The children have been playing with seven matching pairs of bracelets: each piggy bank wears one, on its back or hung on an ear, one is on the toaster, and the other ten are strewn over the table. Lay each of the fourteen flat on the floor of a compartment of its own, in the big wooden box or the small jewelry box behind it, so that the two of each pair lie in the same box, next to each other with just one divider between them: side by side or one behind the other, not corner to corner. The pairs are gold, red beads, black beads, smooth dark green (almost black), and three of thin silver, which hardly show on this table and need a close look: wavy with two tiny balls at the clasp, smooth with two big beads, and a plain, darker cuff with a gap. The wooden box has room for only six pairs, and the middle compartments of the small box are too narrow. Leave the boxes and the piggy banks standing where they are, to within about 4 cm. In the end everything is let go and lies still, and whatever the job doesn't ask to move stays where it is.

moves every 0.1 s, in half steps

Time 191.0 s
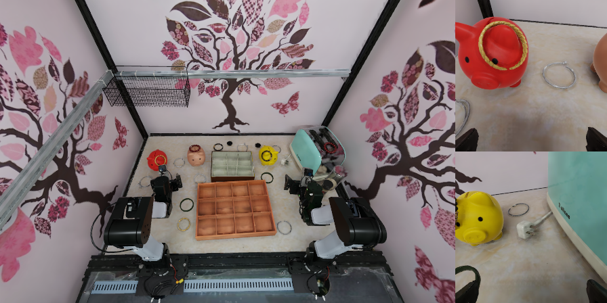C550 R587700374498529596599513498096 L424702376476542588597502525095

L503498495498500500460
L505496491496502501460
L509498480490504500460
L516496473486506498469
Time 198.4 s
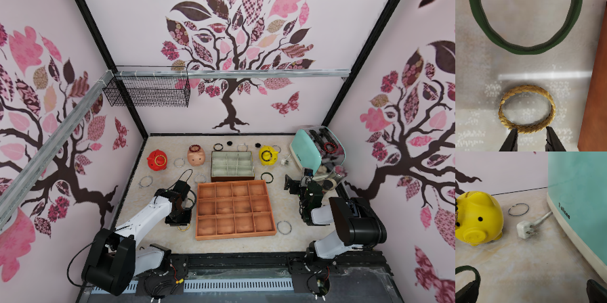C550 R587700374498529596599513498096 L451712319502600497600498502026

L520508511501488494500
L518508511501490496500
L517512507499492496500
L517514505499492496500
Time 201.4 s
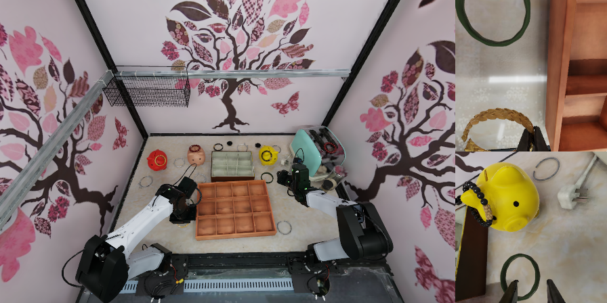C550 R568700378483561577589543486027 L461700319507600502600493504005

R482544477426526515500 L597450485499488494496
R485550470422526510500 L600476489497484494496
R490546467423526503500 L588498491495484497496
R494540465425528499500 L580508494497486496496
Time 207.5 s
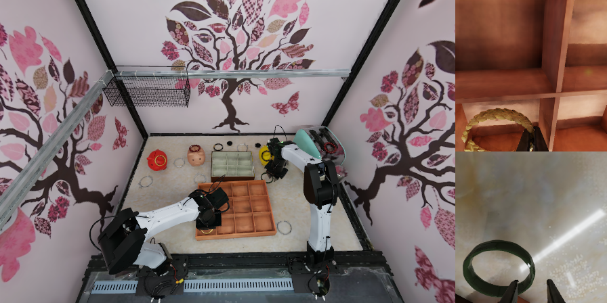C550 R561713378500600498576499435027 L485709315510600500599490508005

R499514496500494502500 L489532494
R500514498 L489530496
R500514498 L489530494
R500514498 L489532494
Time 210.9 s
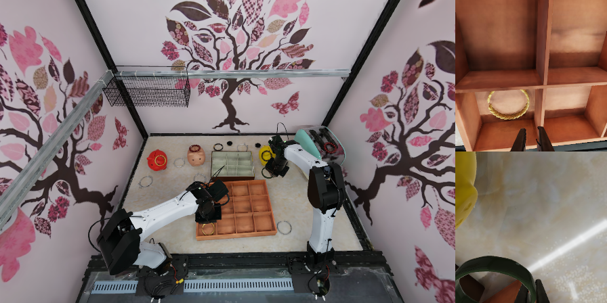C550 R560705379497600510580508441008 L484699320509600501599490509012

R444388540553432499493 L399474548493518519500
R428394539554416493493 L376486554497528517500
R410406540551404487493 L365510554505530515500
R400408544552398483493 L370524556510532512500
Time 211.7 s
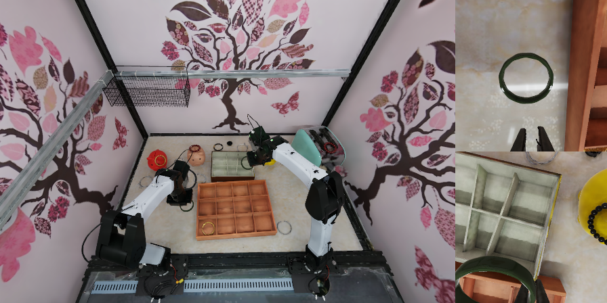C550 R530683385486591540595501532008 L450702339501600503600499499012

R375484540540398464493 L444556530493516507500
R375490538538402465493 L454550524493512507500
R381490537539408467493 L466540516493510505500
R389488538538416471493 L474532513494508503500
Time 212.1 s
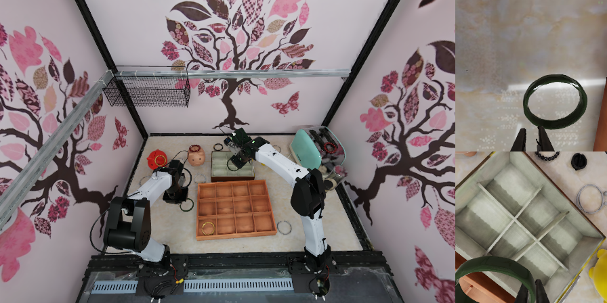C550 R511685388481588544568479571008 L444709343499600499600501496012

R401492536536426473493 L483524507494506503500
R409498534532432476493 L489516504496506503500
R422504530529442481493 L492510503
R430506529527450483493 L492506501
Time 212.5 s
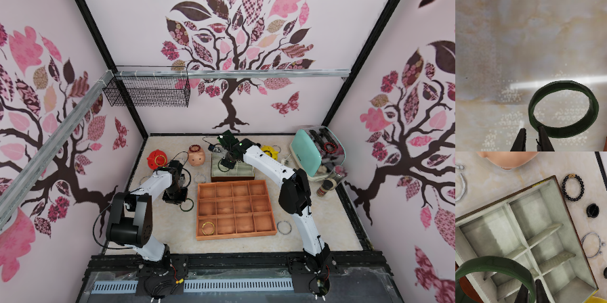C550 R499688390479586546538464585008 L443711343498600497600502494012

R442504527522460488493 L492504501
R448502527521466492493 L494504501
R461500523516476497493 L494504499
R475500519512482500493 L494504499
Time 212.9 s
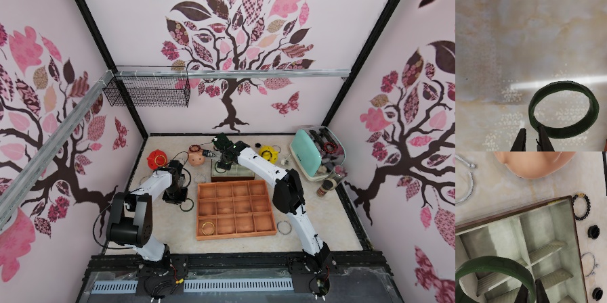C550 R494692391478586547522458588008 L443711343498600498600502493012

R479492518511488504493 L494504501
R481486518511492506493 L494504501
R481486518510494508493 L494504501
R482488515509496506493 L494504499
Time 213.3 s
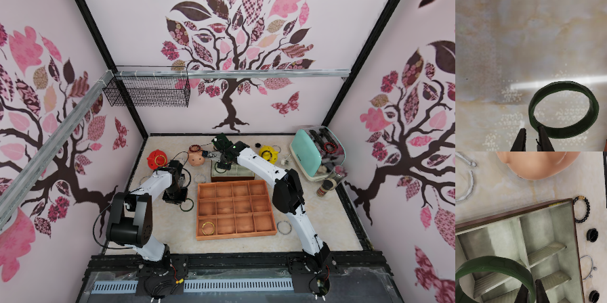C550 R493692392478585547520456588008 L442711344498600498600502493012

R482488515507496507493 L494504499
R482488513507496507493 L494504499
R482488513508496509493 L494504499
R484488513507496507493 L494504499
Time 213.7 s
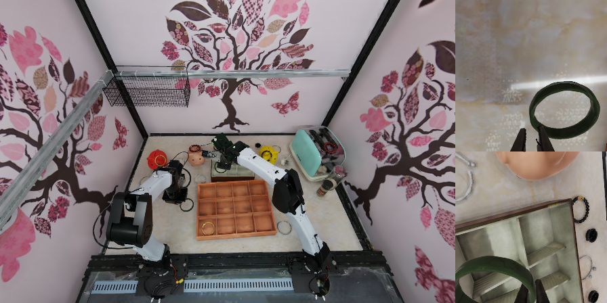C550 R493692392478585548520456588008 L442711344498600498600502493012

R484490513507496507493 L494504499
R484490511507496507493 L496504499
R484490513507496507493 L496502499
R484490511507496507493
R484490511507496507493
R484490511507496507493
R484490511508496509493
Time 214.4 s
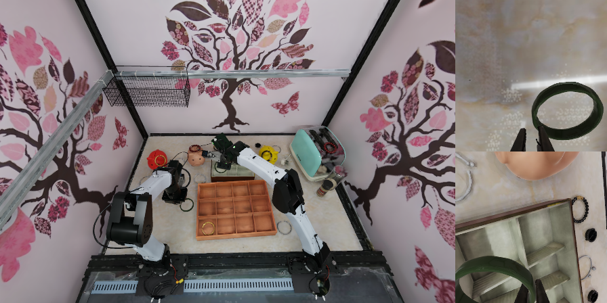C550 R493692392478585548520455587008 L442712344498600497600502493012

R484490511506496509493
R486492511505496507493
R487490508503496506493
R489490508505496505493
R489490508503496506493
R489490506503496506493
R489490506503496506493
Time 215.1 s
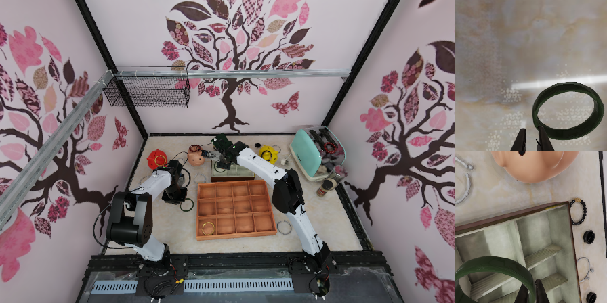C550 R493692393477584549519455587008 L442712344497600497600502493012

R489490506503498506493
R489490506503498506493
R489490506503498506493
R489496508505498505493 L500502500500500500514
R489502508505498505493 L500502500500500500514
R491504508505498505493 L500502500500500500509
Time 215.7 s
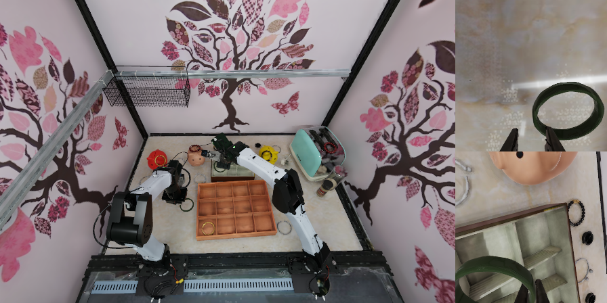C550 R492692393477584550520454587008 L442712344497600497600502493025

R493512505 L502504500
R495514505 L502504500
R495508505 L502504500
R495508505505500503493 L502506500
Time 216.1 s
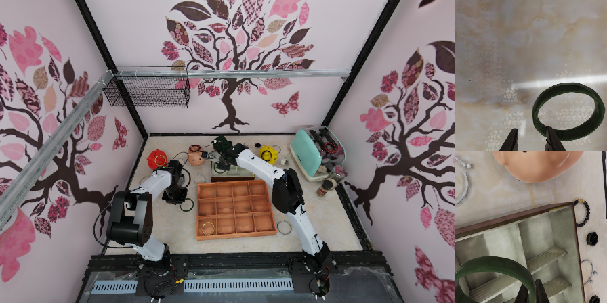C550 R492695393477584549520454587008 L442712344497600497600502493026

R495508505505500503493 L502506500
R495506505505500503493 L502508498
R495506505505498505493 L501508496
R495508505505498505493 L501510494
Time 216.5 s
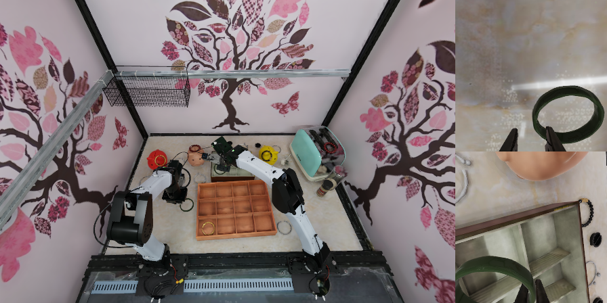C550 R492698393477584550520454587008 L442712344498600498600502493026

R495506505505498505493 L501510494
R493500507505500505493 L501512492
R493496507505500507493 L502512489
R493500507505498505493 L502512489
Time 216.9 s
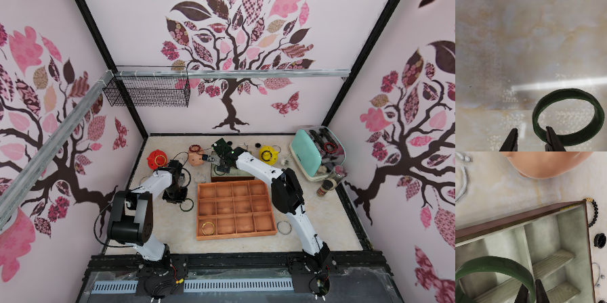C550 R492700393477584550520454586008 L442713345498600499600502493026

R497506505 L502512489
R495506505 L502514487
R495506505 L502514487
R495506505 L502514487
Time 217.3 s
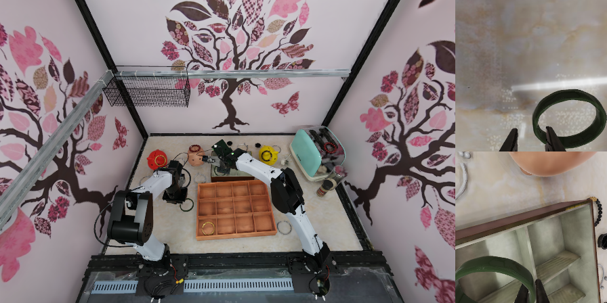C550 R492702393477583550520454586008 L442713345498600499600502493026

R495510505 L502512489
R497510505 L502512489
R497512505 L502514489
R497512505 L502514487
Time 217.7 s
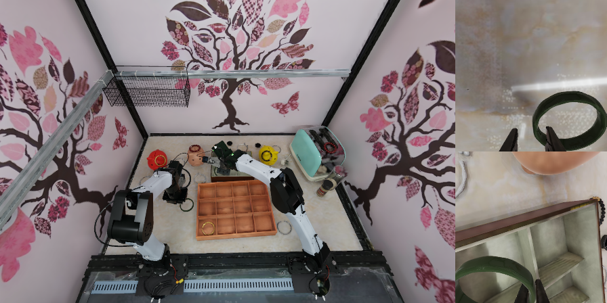C550 R492704393477583550520453586008 L442714345498600499600502493026

R497512505 L502514487
R497514505 L502514487
R495516505 L502514489
R497516505 L502514489
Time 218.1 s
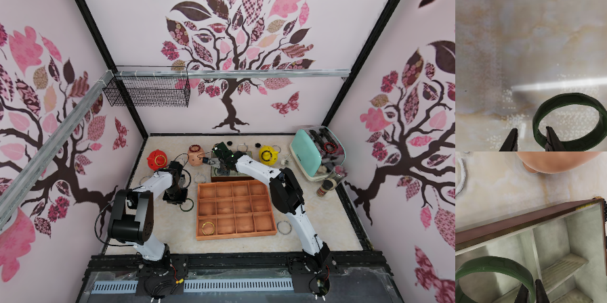C550 R492705393476583551520453586008 L442715345498600499600502493026

R497520505 L502514489
R497522505 L502514489
R497520505 L502514487
R496522503 L502514487
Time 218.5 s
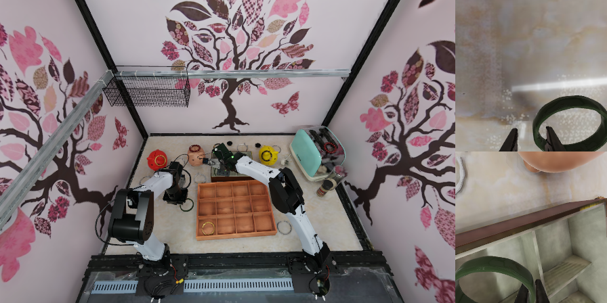C550 R492707394476583551520453586008 L442715345498600499600502493026

R498520502 L502516487
R498516502 L502516489
R498514502 L502516489
R498512502 L502514489
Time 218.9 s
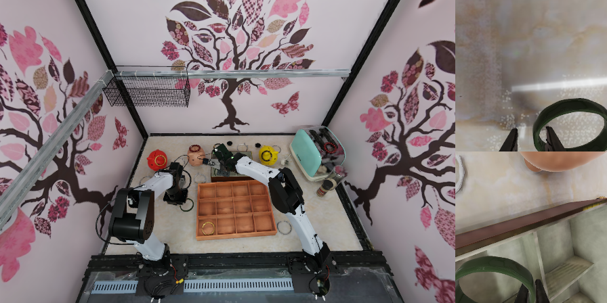C550 R492707394476582551520453586008 L442717345497600498600502493026

R498514502 L502518489
R498514502 L502522487
R498514502 L502522487
R500514502 L502522489
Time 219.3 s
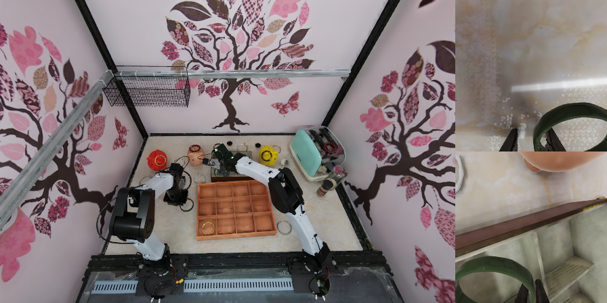C550 R492708394476582551520453586008 L442718345497600498600502493026

R500500500500500500493 L500500500500500500500
hold
L500498500
hold
hold
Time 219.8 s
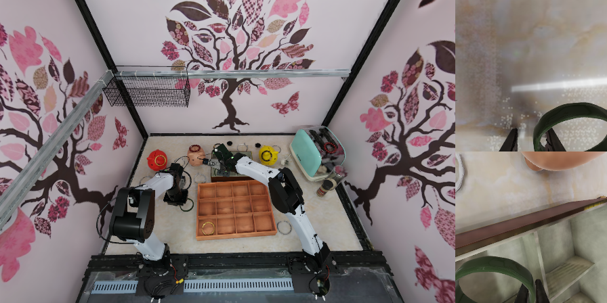C550 R492708394476583551520453586008 L442718345497600498600502493026

R498500500500500500514 L500502500500500500474
R498500500500500500506 L500504500500500500474
R502490500 L502506500500500500490
R504482497 L502504500500500498494
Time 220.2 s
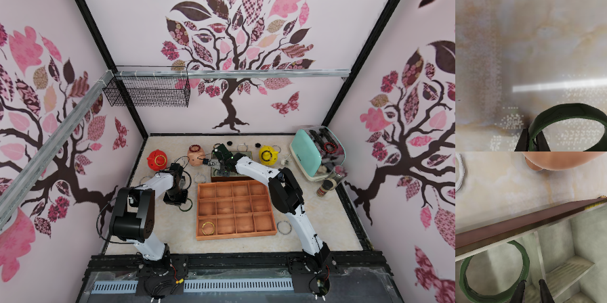C550 R492708393476583551520453586014 L441718345496600498600503493007

R502458498 L504502499500500498494
R502432498 L504498499500500498494
R507416493500502502500
R517416483498502502500
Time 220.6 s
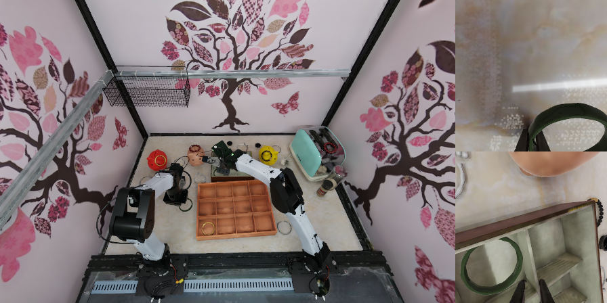C550 R492703393477583550520453586014 L441718345496600498600503493007

R549424455487508498500 L503490495
R572418435479514498500 L503480491498500498494
R600416411471524497500 L501456492496500499494
R621430393463532496500 L501432492
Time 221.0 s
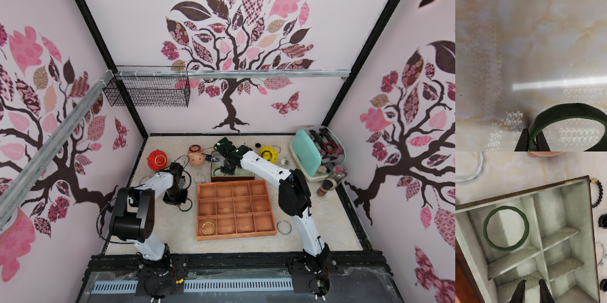C550 R500693385482588544523460589014 L441716344496600497600503493007

R638454382459540495500 L502400514502508500494
R647474381457544495500 L503378528504516499494
R649490378459548497500 L515372560510534500494
R645496379461552499500 L526378577513548502494
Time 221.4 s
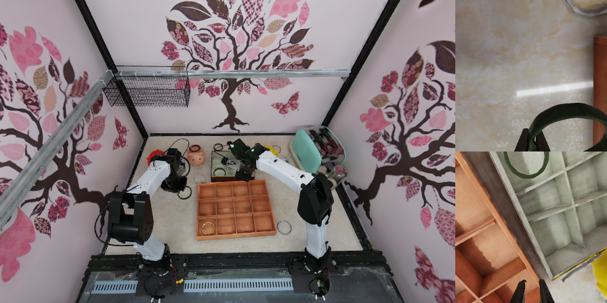C550 R522689368494595529540475588014 L442697355497600505599504485007

R639504380466554502500 L544404590515564505494
R631510381468554504500 L562428597514576510494
R627522382472556505500 L582448605521584513494
R622528385477558506500 L594454615527586514494
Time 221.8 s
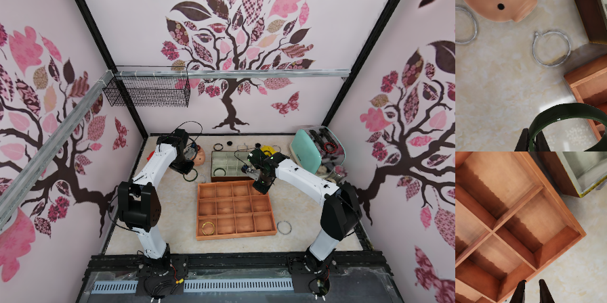C550 R543693351501599516561487578014 L452684373498598518587511452007

R612536389481558507500 L600466620533586514494
R604540396483556509500 L606472628539584513494
R589542407487552508500 L607482625541578515494
R578542415492550510500 L607488623543574515494
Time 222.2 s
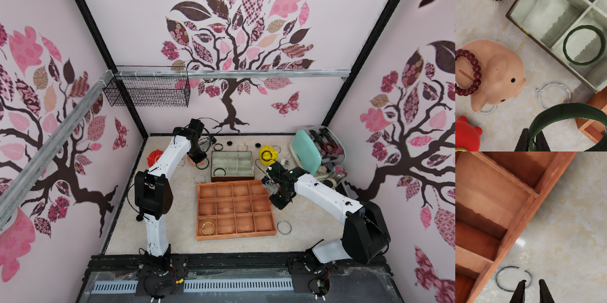C550 R561700334504600506580493559014 L467681391502594534561526425007

R566542425494546509500 L601494614541566515494
R557542433495542509500 L596500607541560513494
R547540443495536507500 L586506595537550512494
R538538449497532507500 L578508586532544511494
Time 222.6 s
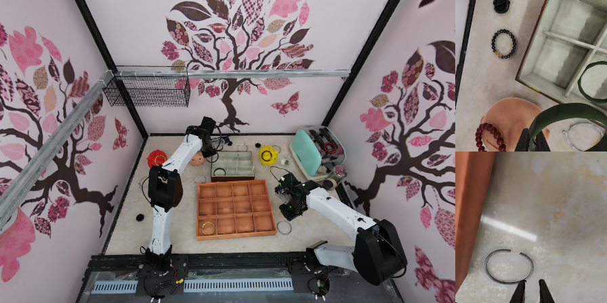C550 R571707324503600503590496543014 L479685404506589546536541416007

R529532456497526507500 L568510573528536509494
R522530464497522507500 L558510563523530506494
R515522471497516505500 L545508547517522505494
R510518476497512505500 L539504538513518504494
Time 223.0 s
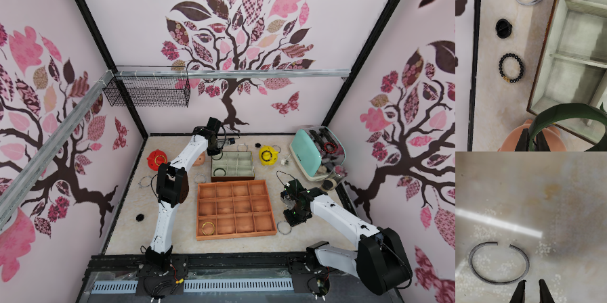C550 R574711320503600502594497534014 L485689412509586550522548415007

R505510483497508505500 L531498527511512502494
R502506486499506504500 L527496517508508501494
R500504488499506504500 L524496510506506499494
R500504486498504502500 L522494508506504497494
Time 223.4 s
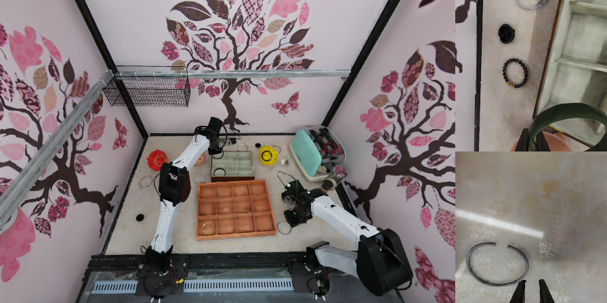C550 R575711320502600502594497533014 L486690414509585551519549415007

R502504486496504503500 L519494507506504497494
R502504486 L519496507504504497494
R503504485496504503500 L519496507504504497494
R502504486 L519496507504504497494
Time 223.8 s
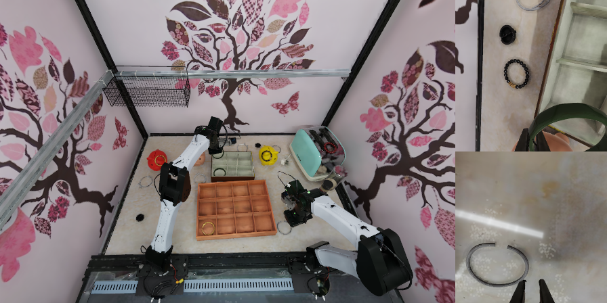C550 R575711320502600502595497533014 L486689414509585552519550415007

R502504486 L519498505
R502504486 L519498505
R502504486 L519498505
R502504486 L519498503
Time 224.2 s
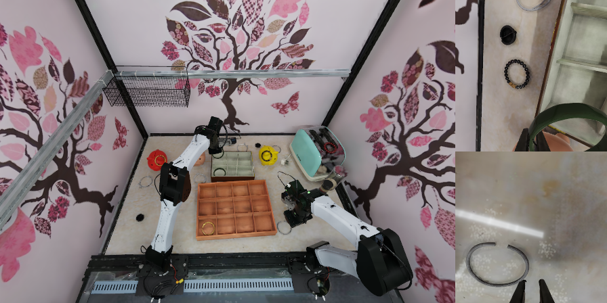C550 R575712319502600502595498533014 L487689414509585552518550415007

R502502487 L519498503
R500500490 L519498503
R501500494 L519498503
R501500494 L519498503
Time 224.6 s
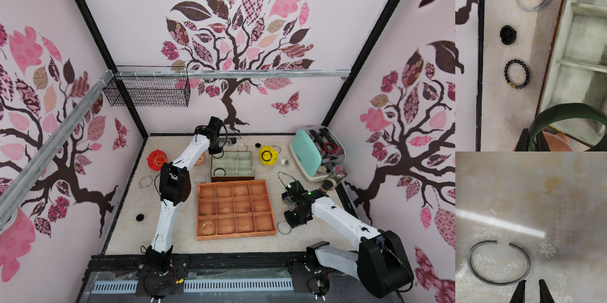C550 R574712319501600502595499532014 L487689414509585552518550415007

R503500493 L519498503
R503500493 L519498503
R503500493 L519498503
R503500493 L519498503
R503500493 L519498503
R501500494 L517498503
R501500494 L515498503
R501502496 L509496506
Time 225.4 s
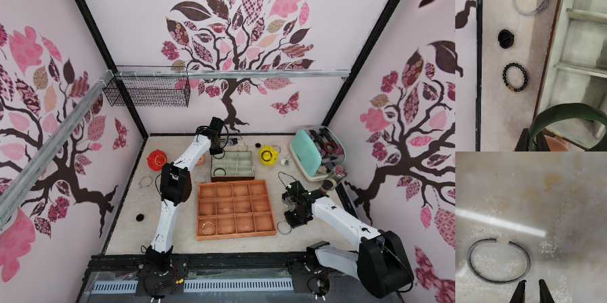C550 R575712318501600501595499532014 L488690414509585552517550415007

L505496507
L503494506
L503496504
L503496504
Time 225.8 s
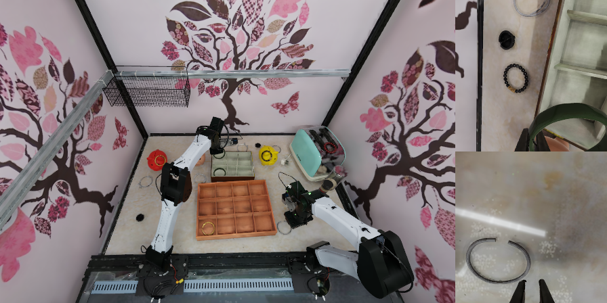C550 R575712318501600501595499532014 L488690414510585552517550415007

R500500498500500500512 L503502506
R500502500500500500512 L501508506504498499494
R500500500500500500508 L501508506
R498502500 L501516504
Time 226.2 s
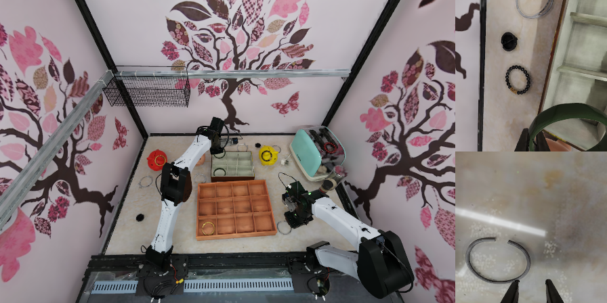C550 R575712318501600501595499531025 L489690415510584553518551416007

L498520500
L496520501
R498504502 L496520499500496502494
R496504503 L496516501
